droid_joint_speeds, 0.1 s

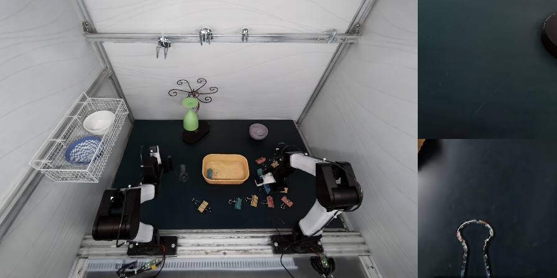R joints 3 99 54 -48 -17 -99, 262 -242 19, -7 28 -96, 98 20 -1, 65. L joints 1 83 23 35 -2 -5, 382 319 102, 91 5 -42, 8 -99 7, 88. Camera -133 78 880, 64 -1 -77, -1 -100 1

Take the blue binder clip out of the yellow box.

[0.00, -0.01, -0.01, 0.00, 0.00, 0.00, 0.26, 0.00, 0.00, 0.00, 0.00, 0.00, 0.00, 0.00]
